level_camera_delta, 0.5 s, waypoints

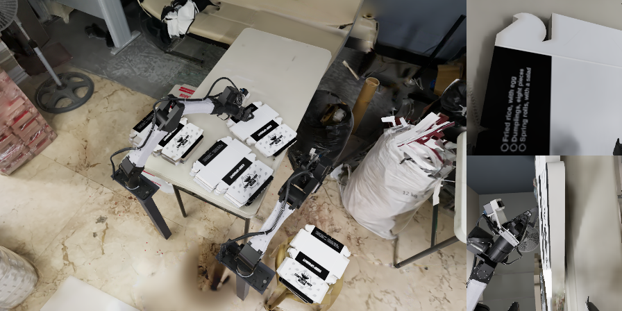R 265 1164 779, -59 9 81, 3 100 -8, 41. L 55 1149 1024, 65 67 35, 66 -27 -70, 92. Camera 1178, -1 83 55, 100 1 0

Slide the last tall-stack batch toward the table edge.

R500500500500500500499 L533495459498504497500
